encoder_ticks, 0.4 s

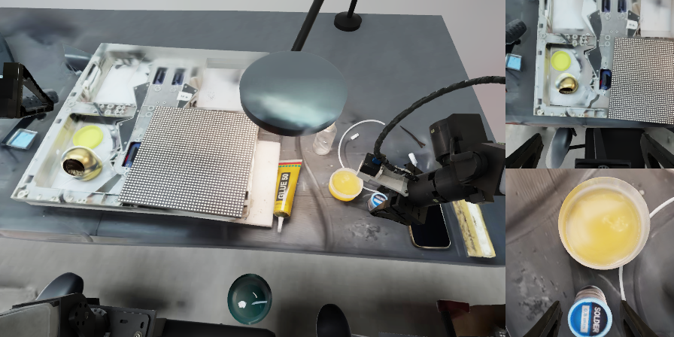R joints 4 92 48 -36 -22 -61, 284 -228 30, 14 38 -91, 92 -38 -2, 57. L joints 14 77 98 -85 5 11, 271 362 303, 45 2 -89, 3 -100 -1, 93. Camera 49 9 566, 48 6 -87, 8 -100 -3
2093,3095,2597,1639,1797,1349,57,2206,2924,3165,1084,2108,2173,93

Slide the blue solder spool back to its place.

2062,3036,2659,1509,1792,1318,58,2206,2924,3165,1084,2108,2173,93
